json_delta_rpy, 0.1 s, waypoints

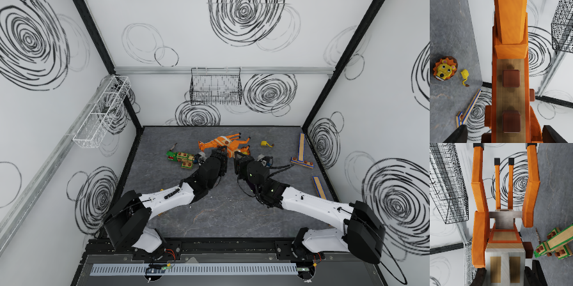R 326 -38 246, 91 34 -23, -23 -3 -97, 30. L 351 14 232, 89 -40 -21, 24 3 97, 64. Camera -126 65 886, 64 -1 -77, 0 -100 1

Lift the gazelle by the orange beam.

{"right": {"position": {"x": 0.0, "y": 0.0, "z": -0.5}, "rotation": {"roll": 0.2, "pitch": -0.2, "yaw": 0.3}, "grip": 0.20}, "left": {"position": {"x": 1.4, "y": -6.2, "z": 5.3}, "rotation": {"roll": -0.3, "pitch": -0.6, "yaw": -1.5}}}
